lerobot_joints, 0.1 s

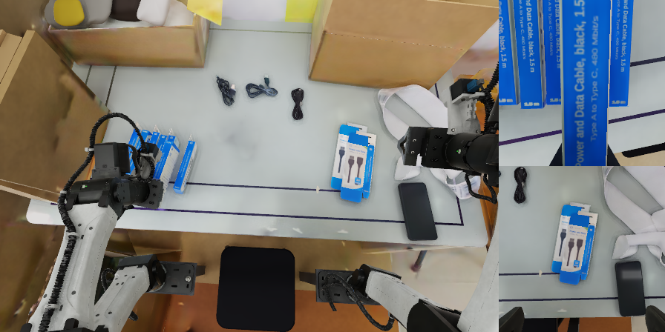R joints -13 77 98 -84 -6 -11, 277 -314 315, 46 -1 -89, -2 -100 0, 94. L joints 9 62 42 -54 10 17, 215 271 105, 29 -12 -95, -18 -98 7, 22. Camera 45 20 817, 33 1 -94, 5 -100 0
{"right_j1.pos": -13.4, "right_j2.pos": 77.3, "right_j3.pos": 98.2, "right_j4.pos": -83.6, "right_j5.pos": -5.8, "right_j6.pos": -10.8, "right_grip.pos": 100, "left_j1.pos": 9.2, "left_j2.pos": 62.2, "left_j3.pos": 42.0, "left_j4.pos": -53.9, "left_j5.pos": 9.6, "left_j6.pos": 17.2, "left_grip.pos": 23}

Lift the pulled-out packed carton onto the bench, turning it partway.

{"right_j1.pos": -13.4, "right_j2.pos": 77.3, "right_j3.pos": 98.2, "right_j4.pos": -83.6, "right_j5.pos": -5.8, "right_j6.pos": -10.8, "right_grip.pos": 100, "left_j1.pos": 9.0, "left_j2.pos": 60.7, "left_j3.pos": 43.4, "left_j4.pos": -55.7, "left_j5.pos": 9.6, "left_j6.pos": 17.0, "left_grip.pos": 20}
